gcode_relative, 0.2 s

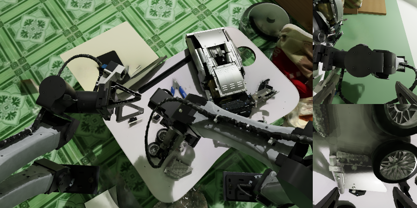R 166 -59 23, 1 0 -100, 56 83 0, 81. L 197 62 202, -1 -100 -1, 10 -1 100, 93. Camera 59 -3 728, 26 4 -97, 4 -100 -2

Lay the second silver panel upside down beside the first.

G4 P0
